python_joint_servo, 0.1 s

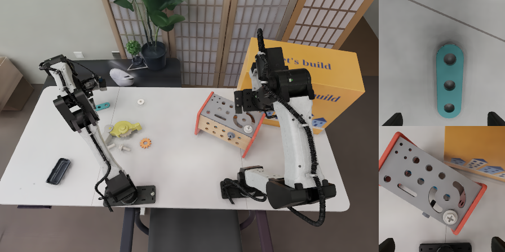R joints 4 64 91 -92 3 4, 197 -223 300, 42 -1 -91, -1 -100 1, 94. L joints 28 149 145 -88 11 101, 445 433 56, 6 -18 -98, -95 -31 0, 81. Camera -197 3 862, 51 -3 -86, -6 -100 -1
right.servo_j([0.071, 1.116, 1.587, -1.610, 0.044, 0.076])
right.gripper.move(0.094)
left.servo_j([0.490, 2.604, 2.536, -1.535, 0.189, 1.754])
left.gripper.move(0.081)

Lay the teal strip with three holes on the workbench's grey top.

left.servo_j([0.488, 2.618, 2.562, -1.559, 0.189, 1.753])
